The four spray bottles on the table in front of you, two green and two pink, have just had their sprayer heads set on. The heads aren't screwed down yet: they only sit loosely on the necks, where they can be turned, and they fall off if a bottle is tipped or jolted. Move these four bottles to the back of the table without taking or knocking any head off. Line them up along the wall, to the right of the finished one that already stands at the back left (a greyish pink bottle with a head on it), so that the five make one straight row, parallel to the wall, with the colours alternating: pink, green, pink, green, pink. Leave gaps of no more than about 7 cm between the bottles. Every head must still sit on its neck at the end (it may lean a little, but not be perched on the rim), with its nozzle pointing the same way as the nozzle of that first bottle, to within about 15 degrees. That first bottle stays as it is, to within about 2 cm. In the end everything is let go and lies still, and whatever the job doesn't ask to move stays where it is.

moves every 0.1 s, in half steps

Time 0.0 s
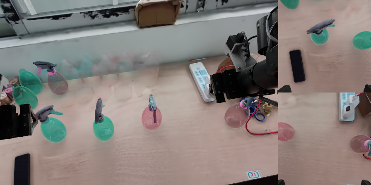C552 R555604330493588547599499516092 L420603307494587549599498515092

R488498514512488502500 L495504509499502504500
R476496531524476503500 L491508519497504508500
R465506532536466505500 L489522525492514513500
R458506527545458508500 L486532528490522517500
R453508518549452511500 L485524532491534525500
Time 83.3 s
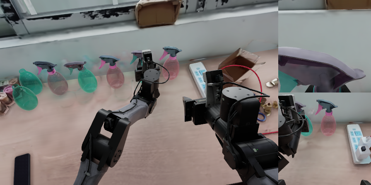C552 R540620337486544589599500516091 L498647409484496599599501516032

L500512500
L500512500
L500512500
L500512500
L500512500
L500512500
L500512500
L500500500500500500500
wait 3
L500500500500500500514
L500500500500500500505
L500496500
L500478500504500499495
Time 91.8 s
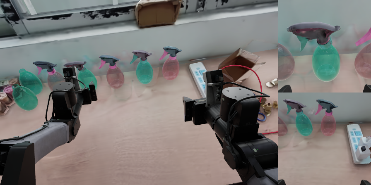C552 R540620337486544589599500516091 L435643371490533594599501510091

L500510500
L500508500
L500508502
L500508502
L500506502
L500506502
L500506502
L500506502
L500506502
L500504500
hold
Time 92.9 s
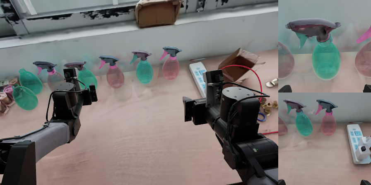C552 R540620337486544589599500516091 L435644371490534594599501510091

hold
hold
hold
hold
hold
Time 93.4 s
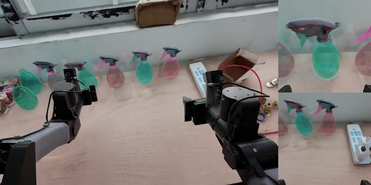C552 R540620337486544589599500516091 L435644371490534594599501510091

hold
hold
hold
hold
hold
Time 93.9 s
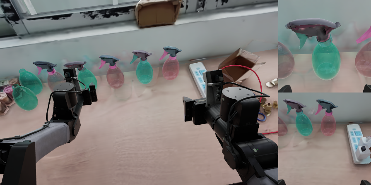C552 R540620337486544589599500516091 L435644371490534594599501510091

hold
hold
hold
hold
hold
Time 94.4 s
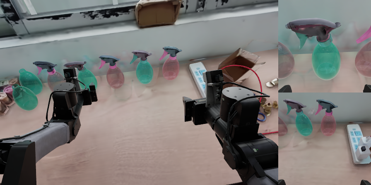C552 R540620337486544589599500516091 L435644371490534594599501510091

done
